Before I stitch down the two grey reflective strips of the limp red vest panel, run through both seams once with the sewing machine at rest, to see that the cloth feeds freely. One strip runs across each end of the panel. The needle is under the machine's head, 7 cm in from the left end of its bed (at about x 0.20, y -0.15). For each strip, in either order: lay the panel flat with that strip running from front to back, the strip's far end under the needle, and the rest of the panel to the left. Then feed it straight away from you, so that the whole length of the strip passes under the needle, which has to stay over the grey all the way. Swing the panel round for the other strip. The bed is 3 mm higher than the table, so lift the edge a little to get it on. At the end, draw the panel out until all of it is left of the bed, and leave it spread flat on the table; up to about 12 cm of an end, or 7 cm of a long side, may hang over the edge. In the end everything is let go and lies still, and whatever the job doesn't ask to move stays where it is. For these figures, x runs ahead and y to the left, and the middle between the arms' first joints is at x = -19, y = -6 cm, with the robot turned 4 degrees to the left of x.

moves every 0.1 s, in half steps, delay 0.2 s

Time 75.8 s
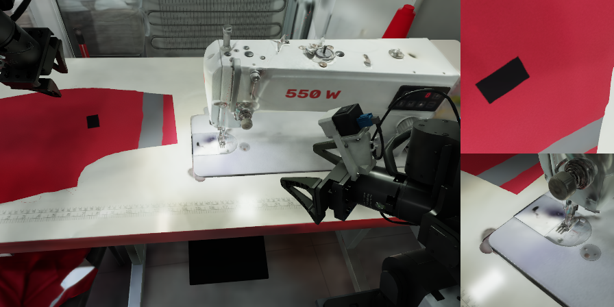C550 R533597333431537561566500575092 L425601379518590541507458590049

hold
hold
hold
hold
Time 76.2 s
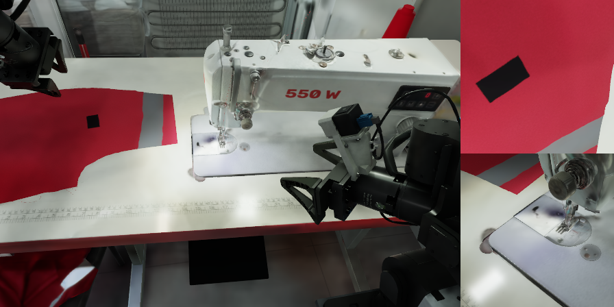C550 R533597333431537561566500575092 L425601379518590541507458590049

hold
hold
hold
hold
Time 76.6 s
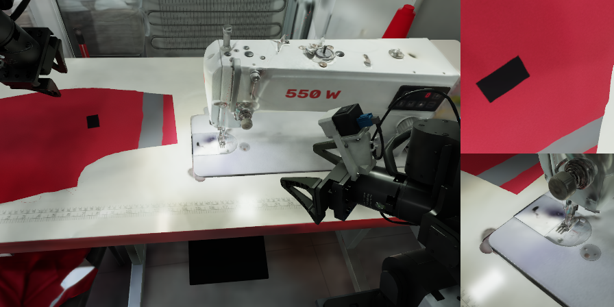C550 R533597333431537561566500575092 L425601379518590541507458590049

hold
hold
hold
